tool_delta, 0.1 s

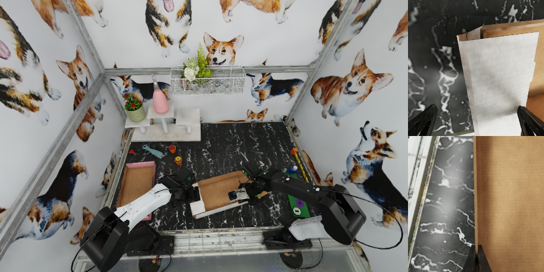R 178 838 290, -41 90 -14, -28 2 96, 3. L -70 831 297, 27 95 13, 94 -29 16, 91. Camera 895, 0 76 65, 100 0 0

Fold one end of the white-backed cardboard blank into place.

R480502505498489502497 L511492498504506498500
